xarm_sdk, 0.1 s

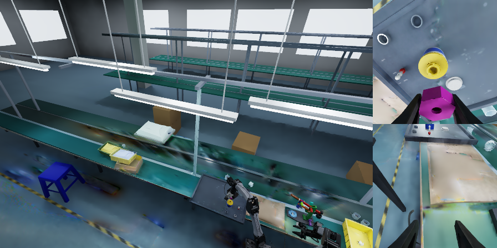R 223 -105 75, 27 83 -49, 96 -24 14, 53. L 337 479 140, 4 2 -100, 55 83 4, 43. Camera -861 589 1754, 80 25 -54, 30 -95 0
right.set_servo_cartesian([223.3, -104.9, 75.1, 164.0, -59.2, 90.1])
right.set_gripper_position(491)
left.set_servo_cartesian([337.2, 479.3, 139.7, 177.7, 1.5, 146.5])
left.set_gripper_position(396)

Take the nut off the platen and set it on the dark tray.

right.set_gripper_position(499)
left.set_servo_cartesian([349.7, 461.5, 134.4, 178.2, 0.6, 133.1])
left.set_gripper_position(0)
